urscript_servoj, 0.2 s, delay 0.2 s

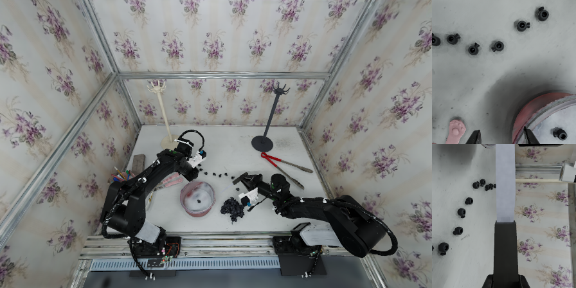R joints 30 76 13 47 -21 -94, 263 -78 126, 60 77 -24, 16 18 97, 17. L joints -21 85 61 -46 9 22, 296 160 112, 26 -26 -93, -71 -71 0, 36. Camera -159 62 874, 65 -1 -76, -1 -100 1
servoj([0.5199, 1.3190, 0.2251, 0.8255, -0.3737, -1.6359]) # right
rq_move(208) # right
servoj([-0.3693, 1.4906, 1.0713, -0.8012, 0.1542, 0.3899]) # left
rq_move(158) # left

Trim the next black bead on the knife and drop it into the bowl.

rq_move(255) # right
servoj([-0.2087, 1.8886, 1.3625, -0.6618, 0.1799, 0.4123]) # left
rq_move(155) # left
